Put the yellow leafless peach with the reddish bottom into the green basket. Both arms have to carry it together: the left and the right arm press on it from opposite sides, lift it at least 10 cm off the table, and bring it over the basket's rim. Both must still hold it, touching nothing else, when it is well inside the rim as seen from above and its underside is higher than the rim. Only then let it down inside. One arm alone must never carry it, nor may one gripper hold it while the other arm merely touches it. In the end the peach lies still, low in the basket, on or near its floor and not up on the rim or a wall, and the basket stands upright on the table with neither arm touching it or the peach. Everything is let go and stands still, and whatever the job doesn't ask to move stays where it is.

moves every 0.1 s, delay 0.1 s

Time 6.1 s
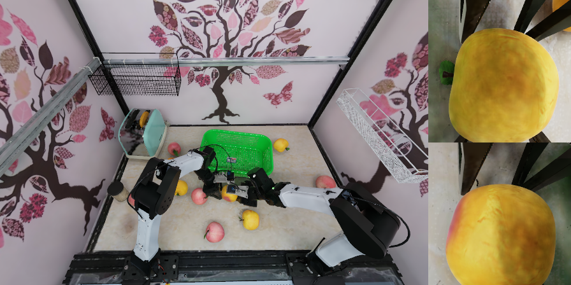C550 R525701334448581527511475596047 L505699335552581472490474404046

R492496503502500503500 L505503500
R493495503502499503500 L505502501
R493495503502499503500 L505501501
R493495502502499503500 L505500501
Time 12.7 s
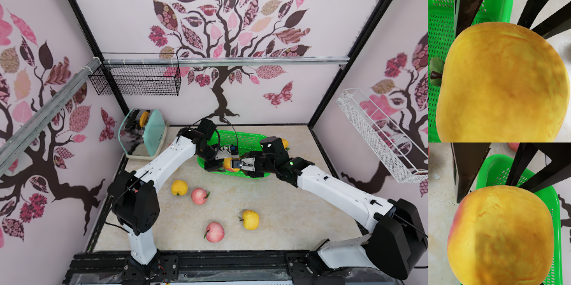C550 R526661355443566550500440580047 L507662353554583511504511401046

R500504533510493500500 L513508537511499500500
R501509535508493500500 L513516539508499501500
R501512537507493500500 L513520541507500501500
R503516543504495500500 L515523547504501501500
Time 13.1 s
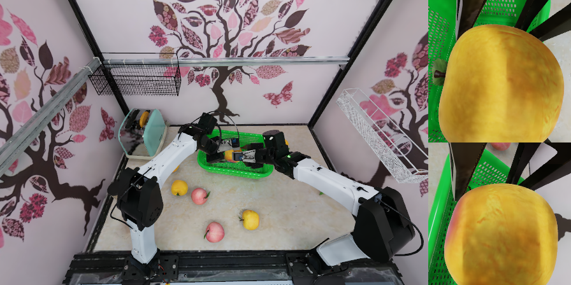C550 R527660367441560555498431573047 L509661364554581522508521403046

R505519548501496499500 L515526550
R506531542495497499500 L516537545496503501500
R505545531489497499500 L515550534491504501500
R502558512483497499500 L512562516485504501500
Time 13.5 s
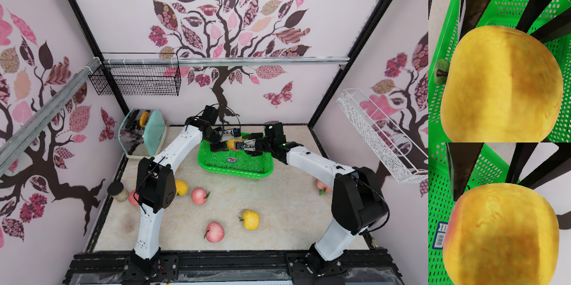C550 R531664386441557557498428569047 L512664382555579528511526404046

R499564500479497499500 L509568504481505500500
R496561492480497499500 L507566497482504500500
R496556490483497499500 L507561496485504499500
R496550488486498500500 L507555494489504499500
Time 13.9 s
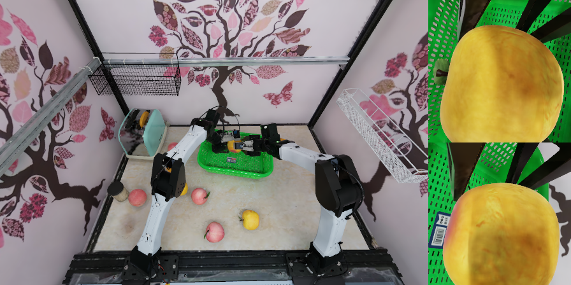C550 R532680392442563551497436577047 L513679388555582518511515402046

R496545488488498500500 L507551494491504499500
R497539488490498500500 L507545494494504499500
R497537487491499500500 L507543493495504499500
R498535484490499500500 L507541490494504499500
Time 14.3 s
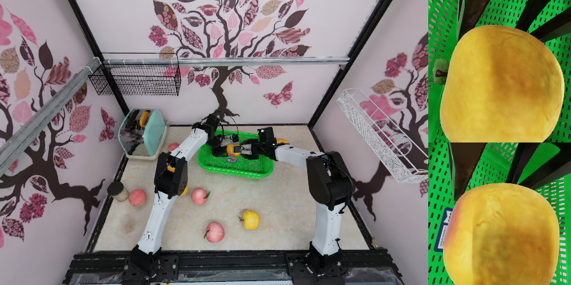C550 R532689393441566547496439579047 L513688389554583515511510401046

R499534482490499499500 L507539487493504500500
R499530481490499499500 L507536486493504500500
R499528480490499499500 L507533486493504500500
R499526480490499500500 L507531486493504500500
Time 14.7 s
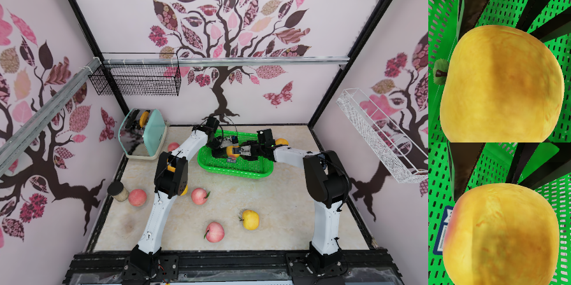C550 R531692393441566547496439579047 L512691389555582515511511401046

R499524481490499500500 L507529486493504500500
R499524480490499499500 L507529486493504500500
R499524480490499499500 L507529486493504500500
R499521482490499499500 L506526487494504500500
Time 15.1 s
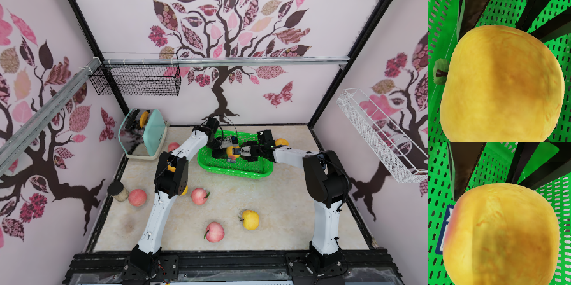C550 R532693392442566547496440580047 L513693388555582513511509401046

R498514486493499500500 L505518491496503501500
R497505491496499501500 L503508495
R496499495 L502500498
R495497497 L502497499
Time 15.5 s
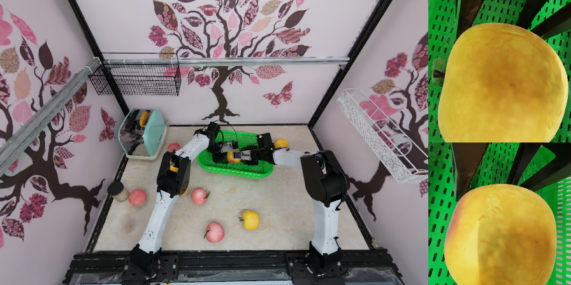C550 R533699389443570542496446584047 L514699386555583508508504400046

R495496497 L502497499
R495496497 L502497499
R496496497 L502497499
R496496498 L502497499
R496497498 L502497500
R496496498 L502497499
R496496498 L502497500
R496497498 L502497500
R501493498500498501507 L496494499501500501507
R506491498500498501507 L491491499501500501507
R512481498500499500505 L486482498501500501505
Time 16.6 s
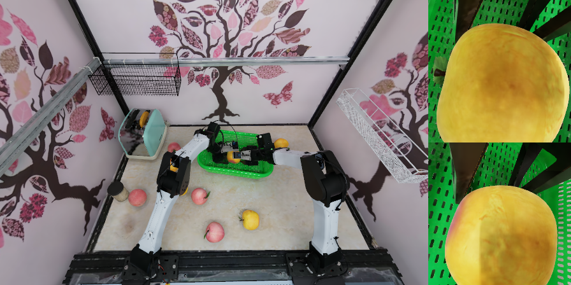C550 R532699388441570540495447585051 L514700386556583507507504400051

R520472502 L480470498
R526456503503502498500 L475453497
R530443506505503497500 L470438498502497502500
R534435509509504497500 L464428499506495503500
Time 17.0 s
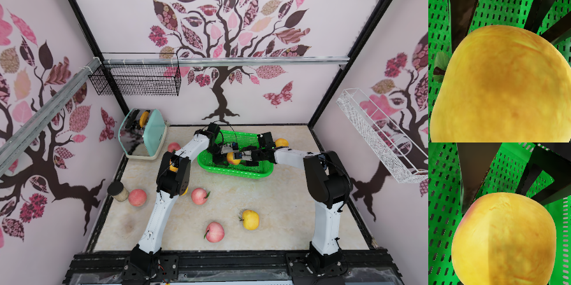C550 R531696384437570535493451587054 L514699383558582504504502400054

R539433511513506496500 L458425501510494505500
R540443509513507494500 L454435499510493506500
R544455509511509493500 L452448499508493508500
R544471508507510491500 L454464500505492509500
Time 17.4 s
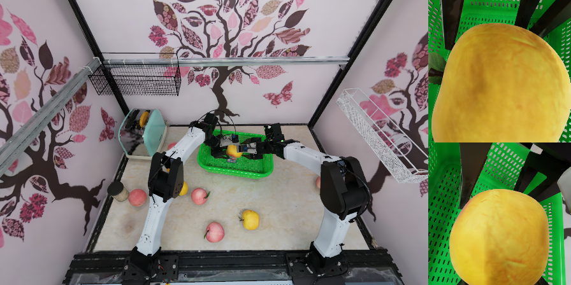C550 R532674383431562539493441581054 L514677381562578509500511401054

R543481508504510491500 L454474503502491509500
R540491508502510490500 L456482505501490509500
R537495510502510490500 L458486506501490509500
R536496512502511490500 L460486507501490509500
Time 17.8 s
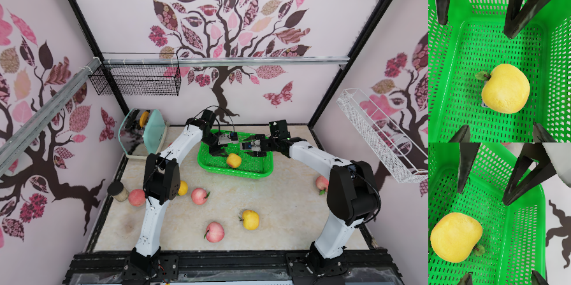C550 R534669382431560540492439579054 L512672379562578510499513401054

R535495513503511491500 L461487507501490509500
R535495513503511491500 L461487507501490509500
R535495514503511491500 L461486508502490509500
R532495513503510491500 L465488508503491509500
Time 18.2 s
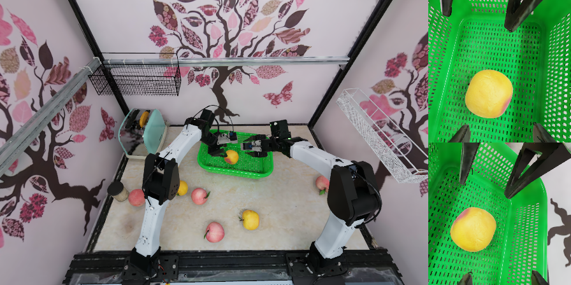C550 R536669382432561540493440579054 L510671379562578510501512401054

R524498511503509492500 L475494507502493508500
R515503507502507493500 L486503503501496507500
R509506505500505494500 L493509502500498506500
R506507503500503496500 L497508503500499504500
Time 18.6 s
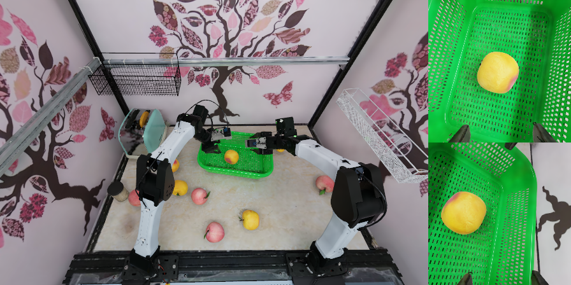C550 R541666384437563546495438578054 L503667380557580515506515401054

R504506502499502498500 L499506502
R501503502 L501505502
R500503501 L502504502
R499503500 L502503502
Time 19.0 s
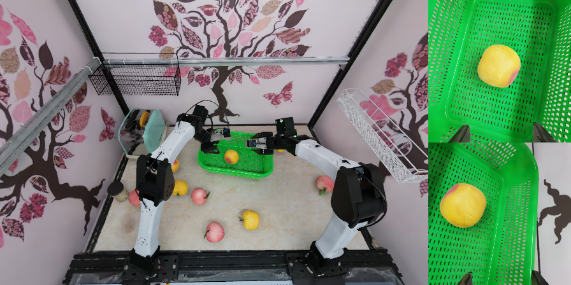C550 R543667385440565547494438578054 L501668380555582516507515401054

R499502500 L502503502
R499502500 L502503502
R499502500 L502503502
R499502500 L501503502
R499502500 L501502501
R499502500
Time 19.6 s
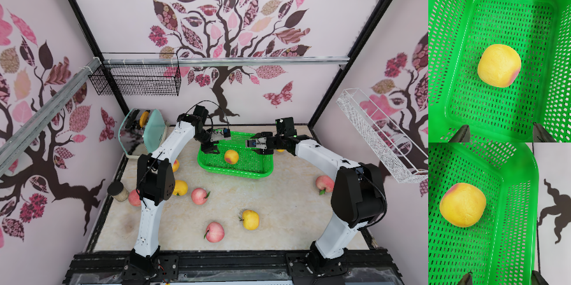C550 R543667385440565547495438578054 L501668381554582516507515401054

R499502500 L502499500
R499502500 L502499500
R499502500
R499502500
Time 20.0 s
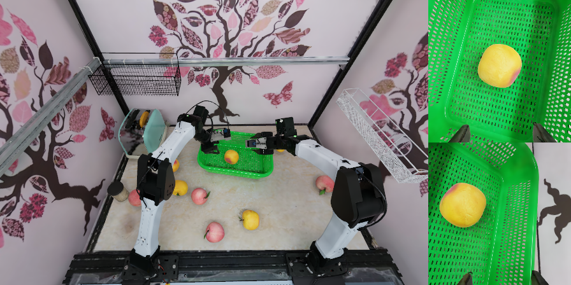C550 R543667385440565547495438578054 L501669381555582516507515401054

hold
hold
hold
hold
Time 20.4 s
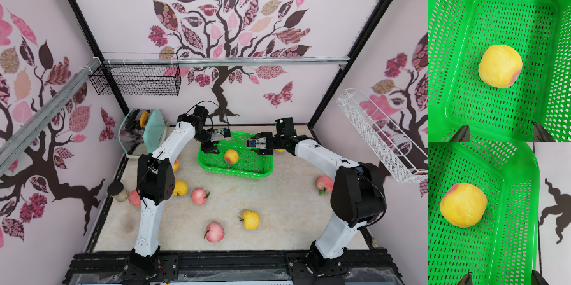C550 R543668385440565547495438579054 L501669381555582516507515401054

hold
hold
hold
hold
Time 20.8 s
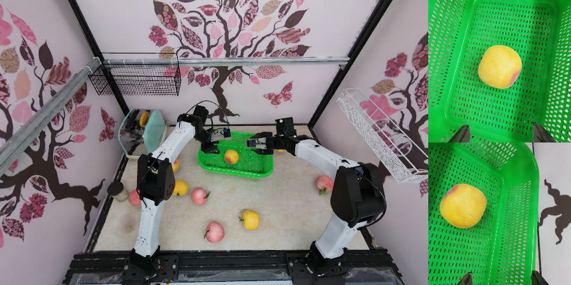C550 R543667385440564547495438578054 L502668381555582516507515401054

hold
hold
hold
hold
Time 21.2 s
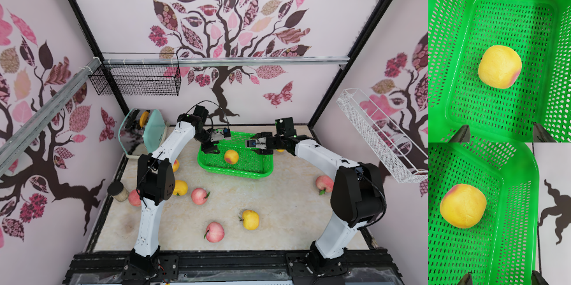C550 R543667385440564547495438578054 L502668381555582516507515401054

hold
hold
hold
hold
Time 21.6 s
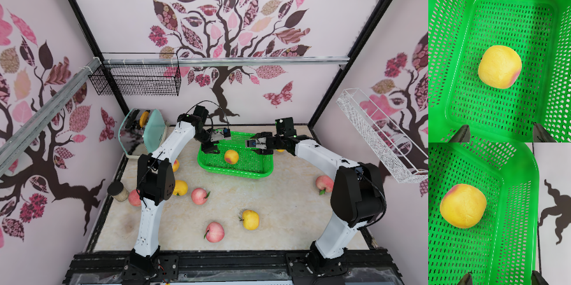C550 R543667385440564547495438578054 L502668381555582516507515401054

done
